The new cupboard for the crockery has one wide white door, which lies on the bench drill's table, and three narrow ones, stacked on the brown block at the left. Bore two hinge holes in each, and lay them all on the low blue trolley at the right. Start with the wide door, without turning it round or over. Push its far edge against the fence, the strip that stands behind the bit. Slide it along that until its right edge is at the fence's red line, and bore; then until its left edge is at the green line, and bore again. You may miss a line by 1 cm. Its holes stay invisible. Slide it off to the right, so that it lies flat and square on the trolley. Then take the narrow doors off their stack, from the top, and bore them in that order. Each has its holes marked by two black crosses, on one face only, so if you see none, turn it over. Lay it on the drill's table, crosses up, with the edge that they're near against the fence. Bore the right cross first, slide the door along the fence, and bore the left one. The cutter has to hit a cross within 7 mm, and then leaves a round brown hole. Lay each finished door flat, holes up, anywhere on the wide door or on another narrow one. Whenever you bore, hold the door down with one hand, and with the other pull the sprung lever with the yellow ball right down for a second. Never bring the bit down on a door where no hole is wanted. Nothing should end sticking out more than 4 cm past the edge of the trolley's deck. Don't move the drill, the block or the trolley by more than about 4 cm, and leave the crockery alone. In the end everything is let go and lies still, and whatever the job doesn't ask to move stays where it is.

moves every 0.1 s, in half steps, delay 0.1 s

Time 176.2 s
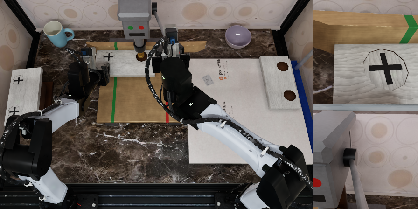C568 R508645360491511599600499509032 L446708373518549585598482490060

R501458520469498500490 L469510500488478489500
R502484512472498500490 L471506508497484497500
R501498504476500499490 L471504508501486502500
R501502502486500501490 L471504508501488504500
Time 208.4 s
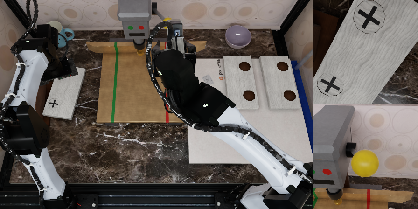C568 R510637348491526596600499509063 L408707359486598514593509535091

R500496497 L465562587491582474500
R502496499 L467582583501564482500
L490582532493542485500
L506568495490526488500
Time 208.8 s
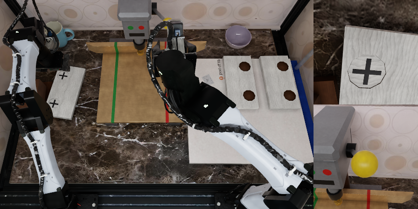C568 R510636348491526596600500509063 L400719374501599512600499499091

L513546484492514491500
L511534494501508494500
L503510510509504498500
L501500517514504499500
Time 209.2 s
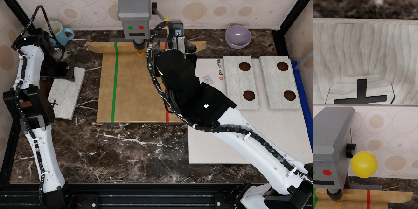C568 R510636348491526596600500509063 L401731370506600502600494492091

L502498506512502498500
L502498496510502500500
L506500488507500499500
L509500480
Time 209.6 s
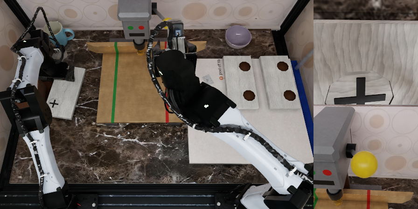C568 R510636348491526596600500509063 L401731370505600507599495491091

L512500477500500497500
L515502475
L520504476497500490500
L523506474496498483500
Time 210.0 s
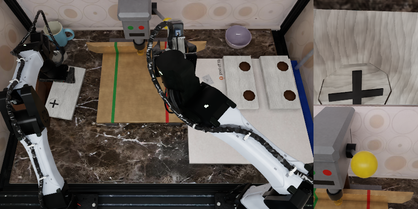C568 R510636348491526596600500509063 L402731368506599510599495491091

L530506470495498475500
L536508465497498471500
L545506461498498476500
L552504456498498481500
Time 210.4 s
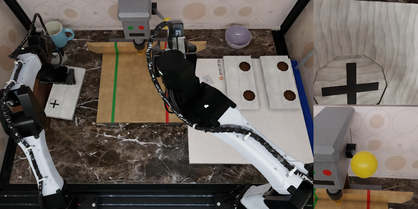C568 R510636348491526596600500509063 L403732366512598513599489492091

L557504456499498486500
L558502461500498487500
L559500465501498489500
L557492475507498489500
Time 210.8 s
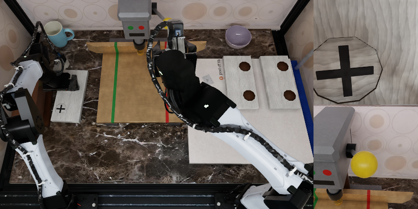C568 R510636348491526596600500509063 L407733360516598514599485494092

L558494473508496491500
L558494473507496489500
L558494473507496489500
L557494475507496489500
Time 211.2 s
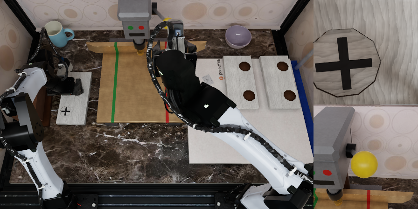C568 R510636348491526596600500509063 L412733356516597519599485495092

L557494475508496491500
L557494475508496491500
L557494475508496491500
L554494474507496489500
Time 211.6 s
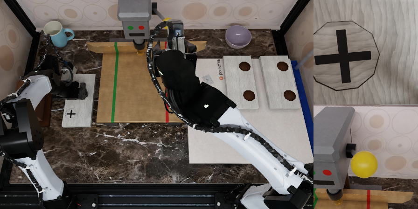C568 R510636348491526596600500509063 L418733352516596524599485496092

L550494475505496491500
L545494479502498490500
L537494485501498492500
L528494490499500493500
